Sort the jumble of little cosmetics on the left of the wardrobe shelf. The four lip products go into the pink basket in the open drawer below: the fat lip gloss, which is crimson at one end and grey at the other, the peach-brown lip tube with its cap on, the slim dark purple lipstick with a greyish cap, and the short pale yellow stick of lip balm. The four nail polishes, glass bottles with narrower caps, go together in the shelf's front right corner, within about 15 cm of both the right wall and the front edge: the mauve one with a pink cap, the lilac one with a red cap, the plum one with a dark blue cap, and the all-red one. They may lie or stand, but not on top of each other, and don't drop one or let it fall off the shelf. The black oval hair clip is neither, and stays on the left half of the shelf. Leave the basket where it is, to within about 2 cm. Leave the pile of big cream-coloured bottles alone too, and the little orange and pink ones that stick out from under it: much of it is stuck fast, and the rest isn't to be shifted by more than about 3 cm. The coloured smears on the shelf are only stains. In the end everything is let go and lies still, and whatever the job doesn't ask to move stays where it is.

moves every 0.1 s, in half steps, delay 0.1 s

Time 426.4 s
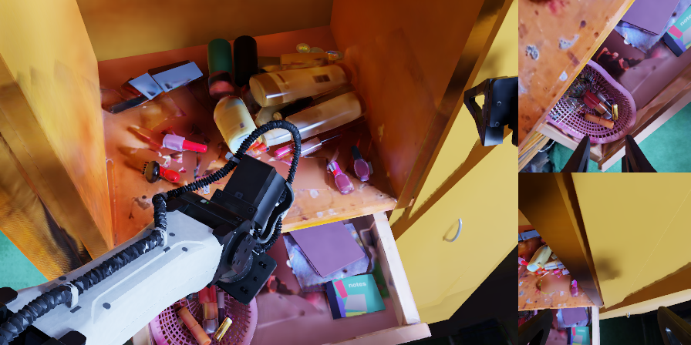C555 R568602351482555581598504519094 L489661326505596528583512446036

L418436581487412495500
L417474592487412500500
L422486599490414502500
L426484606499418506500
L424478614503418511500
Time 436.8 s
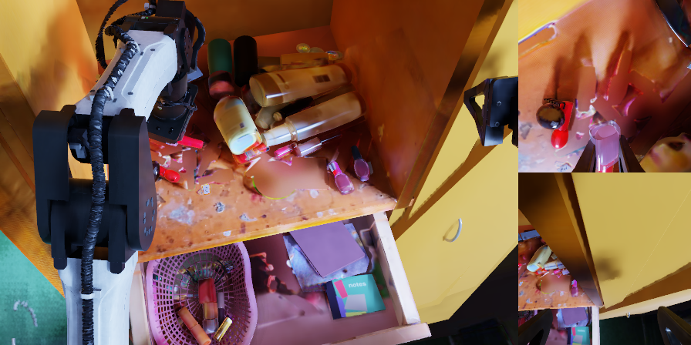C555 R568602351482555581598504519094 L462662379487597519532486594020

L596430413514602516500
L624452466517606518500
L639466494517606520500
L645466529521598525500
L642468544524592531500
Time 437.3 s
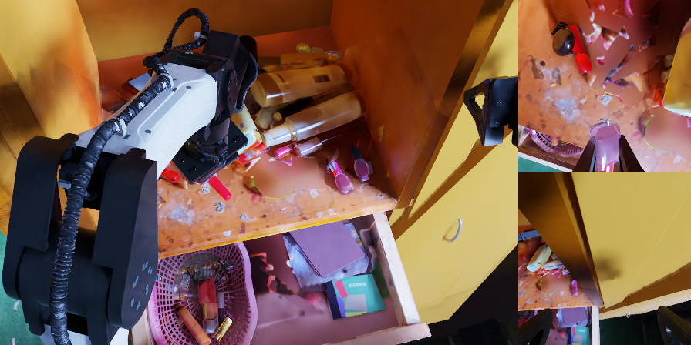C555 R568602351482555581598504519094 L482657361492597523580493559020

L642472557528568533500
L641478568531548530500
L631484565532528526500
L620488559532514521500
L596504553528506515500
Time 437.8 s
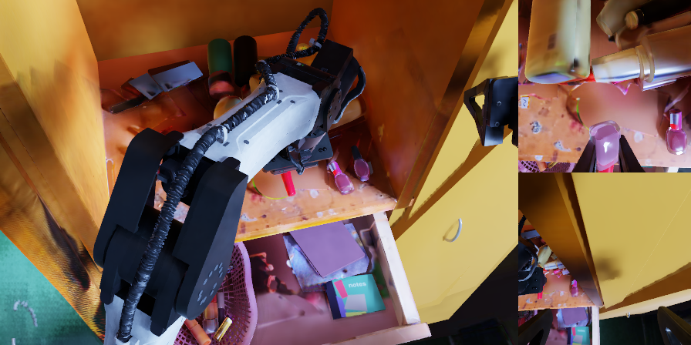C555 R568602351482555581598504519094 L511659369490593536597501524020

L578518546524500510500
L549528535515496501500
L535530532511496492500
L522520527508496484500
L520514526507498479500
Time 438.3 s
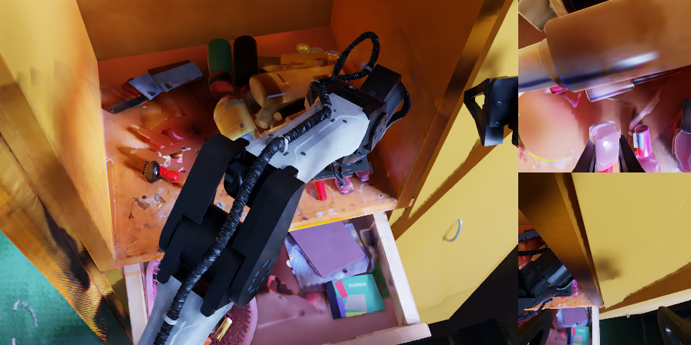C555 R568602351482555581598504519094 L523669373488591540598504521020

L516522522501498480500
L512526516499498481500
L512520511499498486500
L511518506500500491500
L512514504
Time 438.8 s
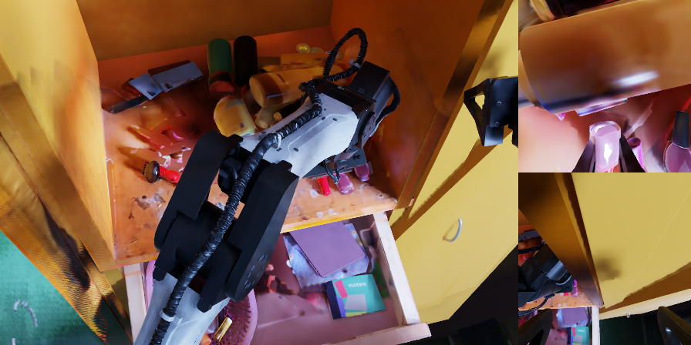C555 R568602351482555581598504519094 L524672376496591540597494522020

L510512503
L508510502
L508508502
L506508501
L506508501
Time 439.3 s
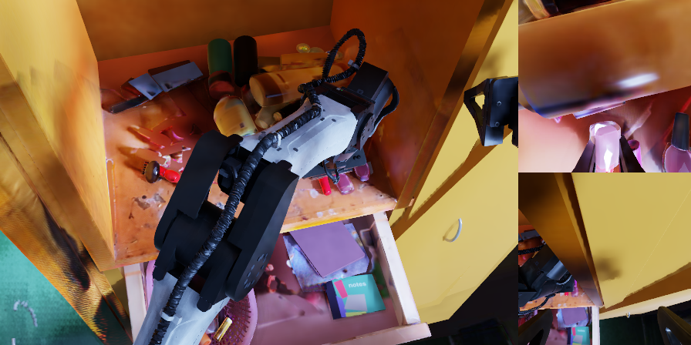C555 R568602351482555581598504519094 L525672376497591541597493522020

L506508501
L506508501
L506508501
L506508501
L506508501
L506508501
L504506500
L504506500
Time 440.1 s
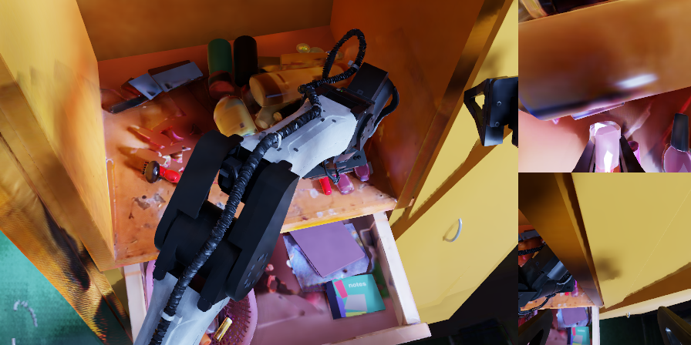C555 R568602351482555581598504519094 L525673376498591541597493522020

L504506500
L504506500
L504506500
L504504500
L503504499
hold
hold
L502502496
L502502496
L502502496
L502502496
L502502496
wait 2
L499502497499500502514
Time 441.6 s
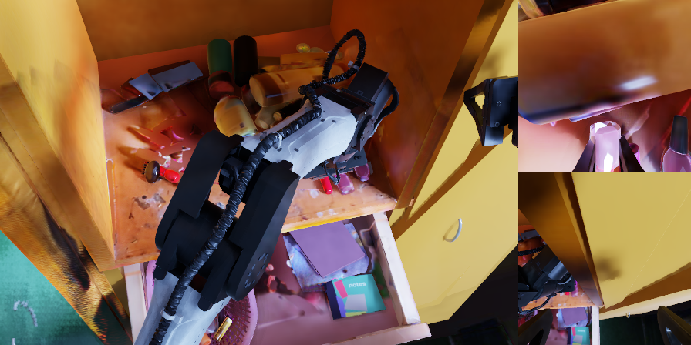C555 R568602351482555581598504519094 L525673377498591541597492522020

L499502497499500502509
L497502496
L497504494
L497504494
L496502495
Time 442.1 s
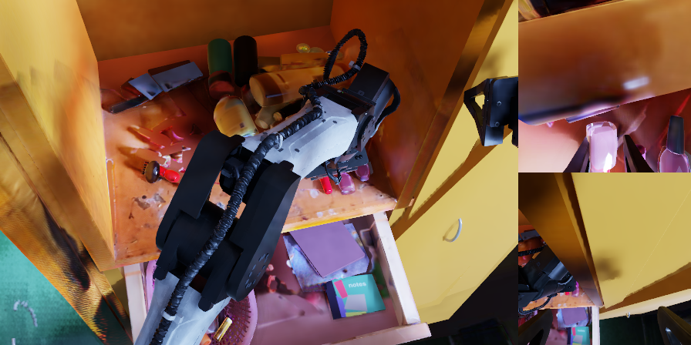C555 R568602351482555581598504519094 L526673377499591542597491522030

L496502495
L494466494
L494428494
L470384489496492503500
L451346485499484502500
L403358469503468504500
L358368456504456505500
L327380451512446511508
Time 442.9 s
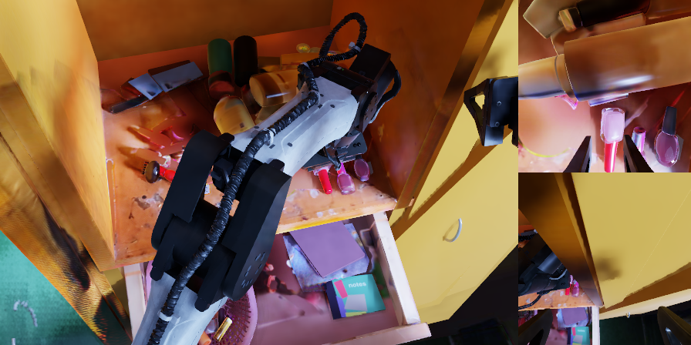C555 R568602351482555581598504519094 L521664374494593536595495530029

L319396456517440518508
L327414463523440526505
L331428465524442531500
L327428472527444535500
L321422482531448535500
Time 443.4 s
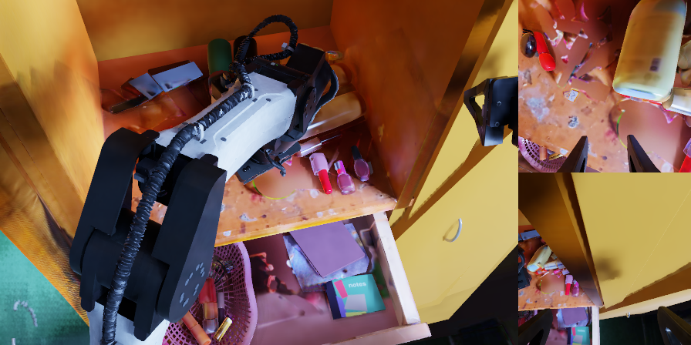C555 R568602351482555581598504519094 L491658364471590532580504560037

L335436503535454528500
L352454519534462521500
L406476536530476503500
L450492544526486489500
L482490543523494483500
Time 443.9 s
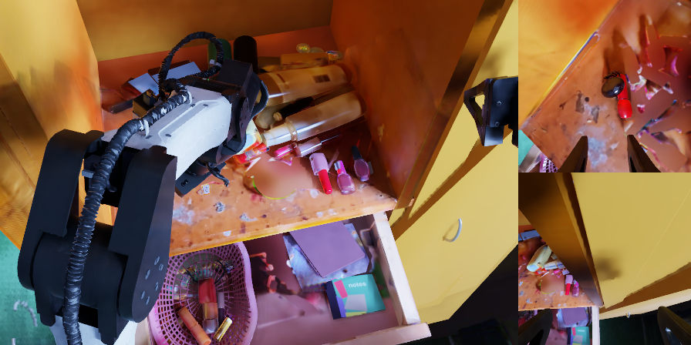C555 R568602351482555581598504519094 L464661363453584528561508579037

L498498538517500480500
L500492525512500486500
L498488517508502493500
L496482512506502497500
L494480508
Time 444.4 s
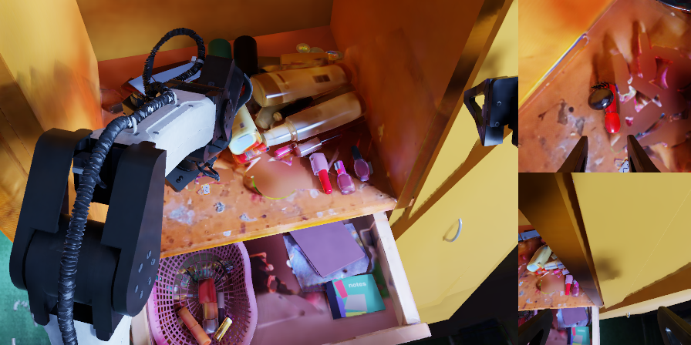C555 R568602351482555581598504519094 L464663367460586533559497580037

L492480507
L491480504
L488478505
L489478503
L488478505
L488478505
L490476506
L490478506
L488478505
L486490509
L483504511504502497500
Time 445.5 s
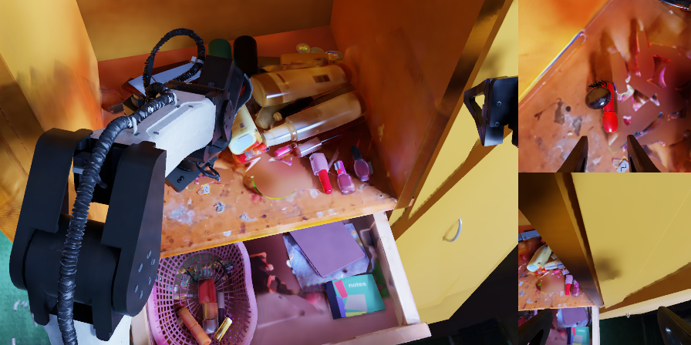C555 R568602351482555581598504519094 L464664367461586533559496580037

L484516512503502495500
L486520513504502493500
L493514514504502493500
L497510514506504492500
L498506517506504492500
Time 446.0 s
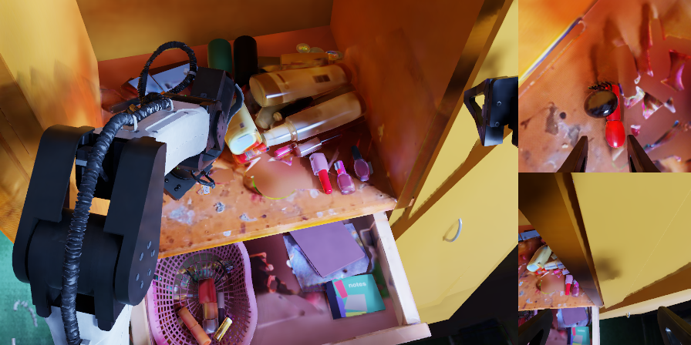C555 R568602351482555581598504519094 L463671367464588532558495581037

L495506513506504494500
L496502516505502496500
L494504515505502496500
L495508513505502496500
L495514513506502494500
L495514513505502496500
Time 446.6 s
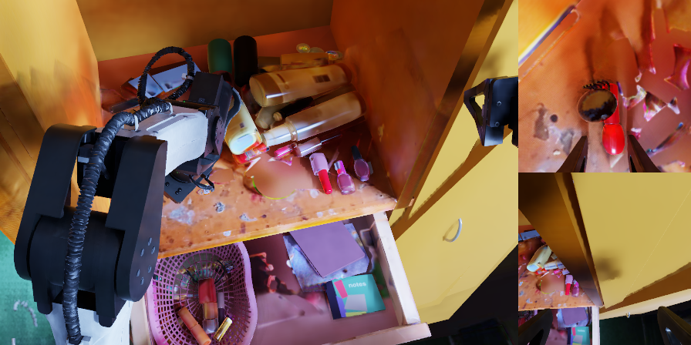C555 R568602351482555581598504519094 L463673368467589533558492581037

L494514511503502495500
L494514506
L494514506
L494514506
L494514506
L493514505
L493514505
L493514505
L494514503
L494514503
L494514503
L494514503
L497506501499502497495
L500500500500500500495
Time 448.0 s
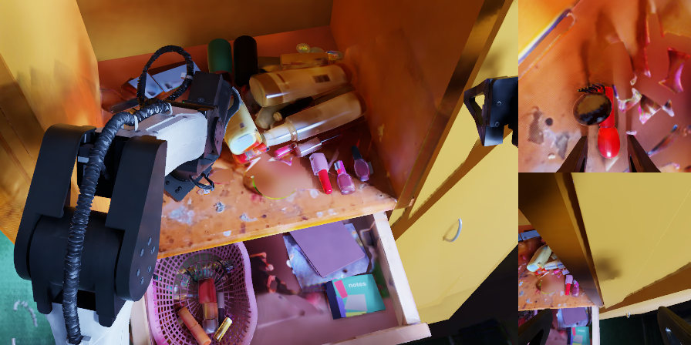C555 R568602351482555581598504519094 L463673369467588534558491581036

L500500500500500500494
L501500498499500497494
L503500499499502497494
L503500499499502497494
L503500499499502497494
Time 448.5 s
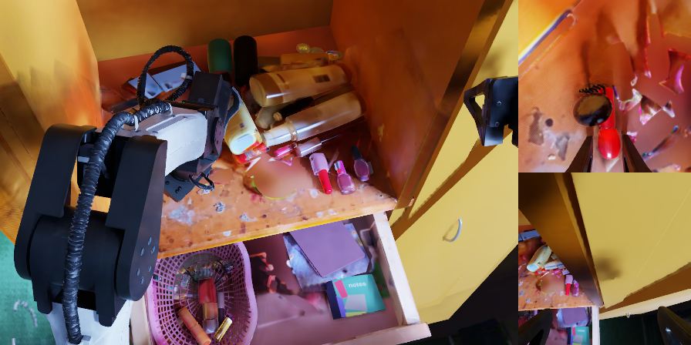C555 R568602351482555581598504519094 L463673369467588534558491581026

L503500499499502497494
L503500499499502497494
L503500499499502497494
L503500499499500497494
L503500499499500497495
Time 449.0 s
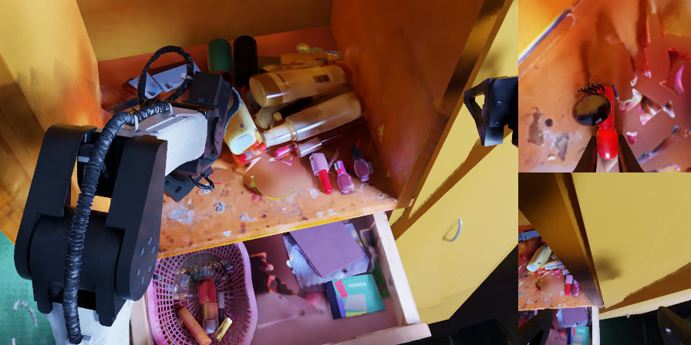C555 R568602351482555581598504519094 L463673369467588534558491581019

L511496501499500497495
L521494502499502497507
L534488500
L542482497
L540446496
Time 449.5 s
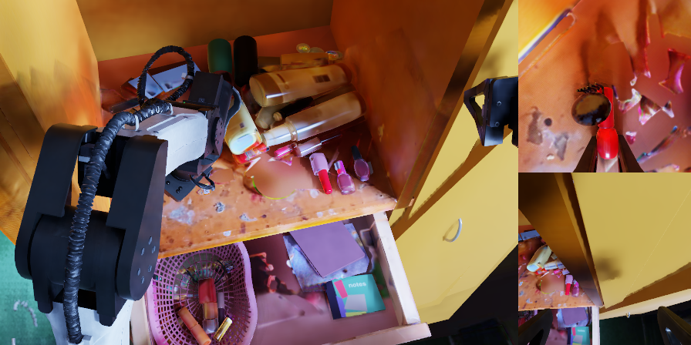C555 R568602351482555581598504519094 L464673369467588535558490581019

L530410498
L539382478502500496500
L554362458508500493500
L592382438515506490500
L626398433521514486500
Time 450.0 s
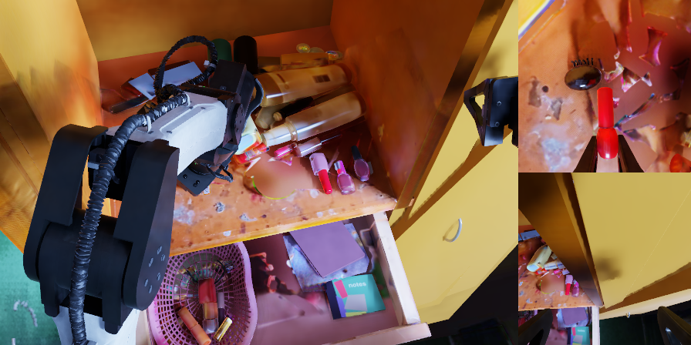C555 R568602351482555581598504519094 L474666366471590533559490580019

L631432449517536498500
L623460473511554508500
L606468500512568520500
L600468521513576527500
L591478530514578533500
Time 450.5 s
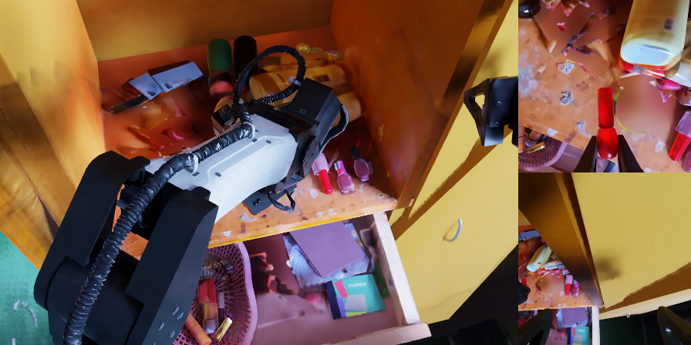C555 R568602351482555581598504519094 L500660357483589543580488558019

L587486537515576535500
L585486545517568532500
L581484552521560525500
L560490552518542509500
L541498547514528499500
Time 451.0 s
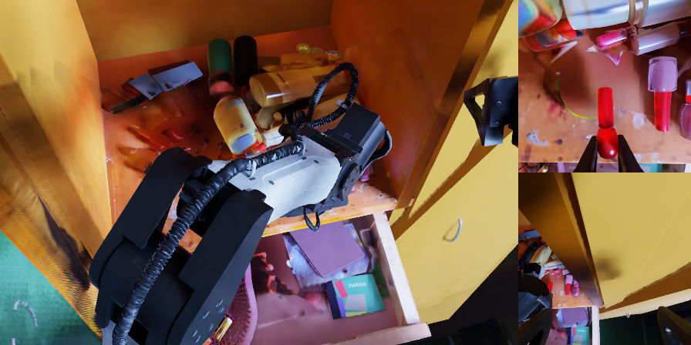C555 R568602351482555581598504519094 L515669358489588546598502519019

L528496542511516488500
L526496536508510481500
L514496533506506480500
L507504524501504485500
L502504517500504491500
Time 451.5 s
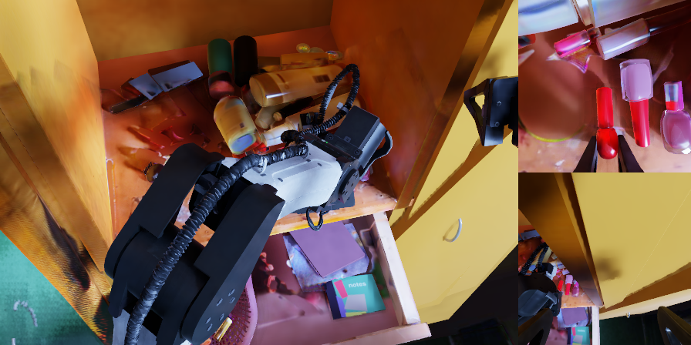C555 R568602351482555581598504519094 L520673362499588548599495510019

L502502510
L499502506
L497502505
L497502505
L497502505
L496502507
L497502505
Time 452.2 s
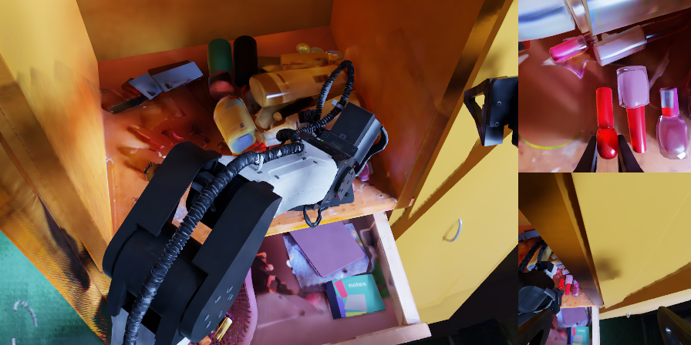C555 R568602351482555581598504519094 L520673363502588548599492510019

L497502505
L495502504
L495502504
L495502504
L495502504
L495502504502502501514
L495502504500500500509
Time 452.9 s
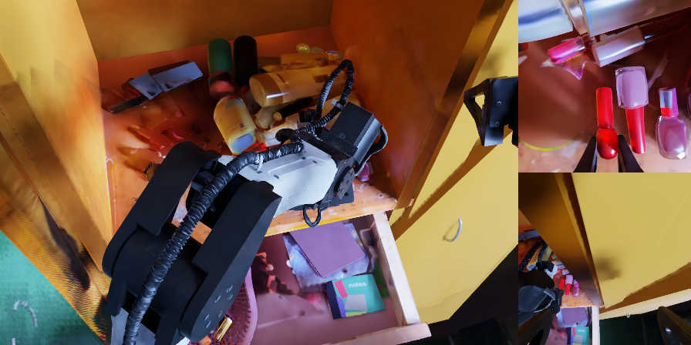C555 R568602351482555581598504519094 L521673364503587548599492509021

L495504502
L491504500
L491504500
L491504500
L491504500
L489474499
L489442499
L488396498
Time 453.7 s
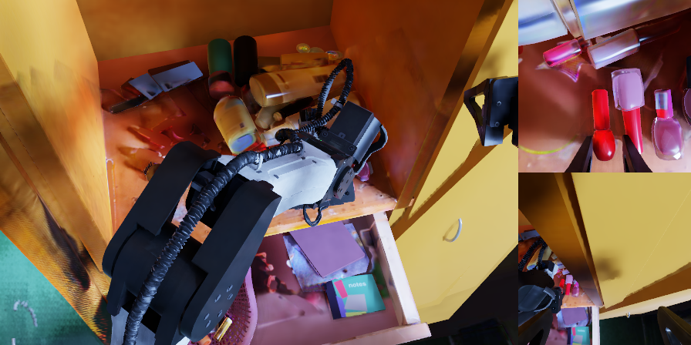C555 R568602351482555581598504519094 L521673364504587548599491509028

L489348499498500504500
L497324467500500504500
L501316430500500504500
L497350383497498505500
L498382359496498507500
